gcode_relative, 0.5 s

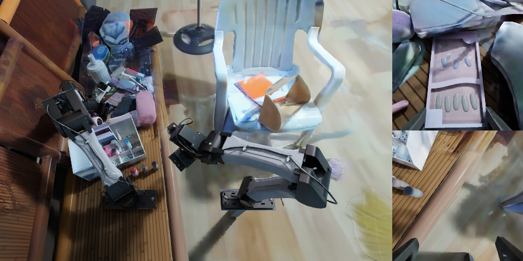R 151 18 141, 38 36 -85, 70 -71 1, 91. L 468 410 14, 56 -42 -71, -59 -81 1, 65. Camera -170 -28 856, 50 0 -87, 0 -100 0

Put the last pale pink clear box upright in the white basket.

T1 G91 G1 X0.0 Y0.0 Z0.0 A0.0 B0.0 C0.0 S91.7
T2 G91 G1 X-39.4 Y14.5 Z54.6 A-0.2 B2.4 C4.9 S64.2
